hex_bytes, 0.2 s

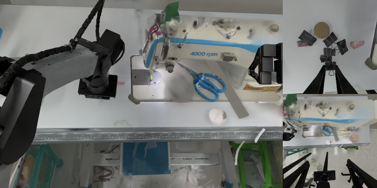R 290 371 285, -1 89 46, 100 0 3, 93. L -65 673 392, 0 98 19, 100 0 -5, 25. Camera 691, 7 86 51, 100 -9 0

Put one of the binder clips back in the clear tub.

8008008008008008000008A67995CC78D8CB813D83
